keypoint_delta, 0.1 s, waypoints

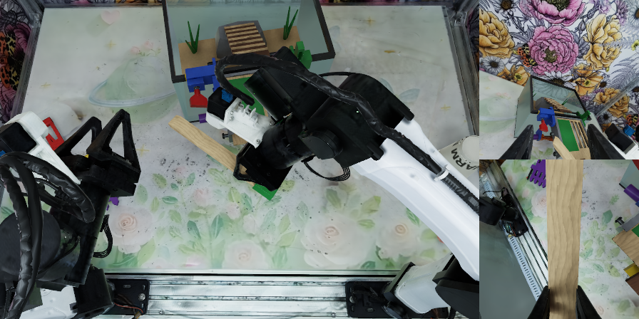R 0 565 193, -51 86 -2, 49 31 81, 25. L -177 440 210, 15 6 99, 85 -52 -10, 55. Camera 844, -1 94 34, 100 2 0

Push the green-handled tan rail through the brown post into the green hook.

R514483520499498510477488464 L523519501496469499507497504
